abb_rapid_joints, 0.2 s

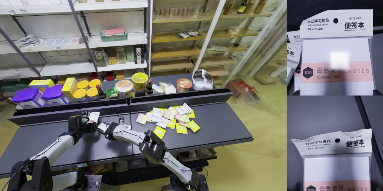R joints 63 143 123 -63 27 71, 296 110 31, 45 -10 -89, -17 -98 3, 92. L joints 6 77 34 -6 3 4, 338 337 77, 66 1 -75, 2 -100 0, 76. Camera -48 -52 854, 65 0 -76, -1 -100 -1
T_ROB_R: MoveAbsJ [63.2,143.0,122.6,-62.6,26.6,71.0], vmax, fine, tool0;
T_ROB_R: g_MoveTo 91.9;
T_ROB_L: MoveAbsJ [6.1,76.6,33.9,-6.1,3.2,4.3], vmax, fine, tool0;
T_ROB_L: g_MoveTo 76.1;

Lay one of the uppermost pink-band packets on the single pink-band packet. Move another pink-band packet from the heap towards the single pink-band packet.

T_ROB_R: MoveAbsJ [63.6,142.6,128.9,-69.0,26.6,71.4], vmax, fine, tool0;
T_ROB_R: g_MoveTo 92.2;
T_ROB_L: MoveAbsJ [7.9,81.1,31.6,-1.9,5.0,6.3], vmax, fine, tool0;
T_ROB_L: g_MoveTo 35.1;
